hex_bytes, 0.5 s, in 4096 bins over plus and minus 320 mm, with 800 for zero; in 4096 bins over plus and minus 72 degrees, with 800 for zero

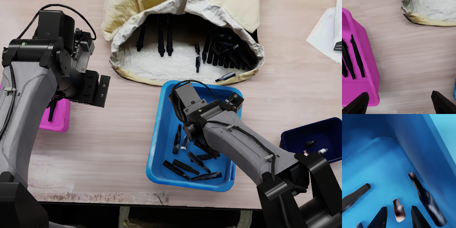R 106 792 259, 24 94 25, 74 -1 -67, 35. L -199 661 317, 4 97 23, 99 0 -17, 91. Camera 812, 0 93 37, 100 0 0

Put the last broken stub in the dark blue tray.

8298037887FE80080AFFF800800800800800800010
